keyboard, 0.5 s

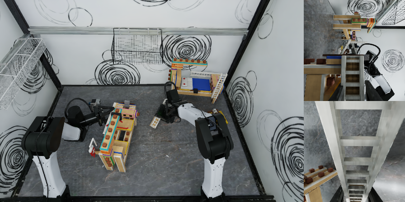R 51 826 569, -46 82 34, 81 55 -22, 31. L -196 754 550, 90 0 43, 0 -100 1, 31. Camera 897, 1 77 64, 100 -1 0

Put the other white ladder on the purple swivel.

R> a6 r15 s20 i25 q21 l7 x31 L> x31
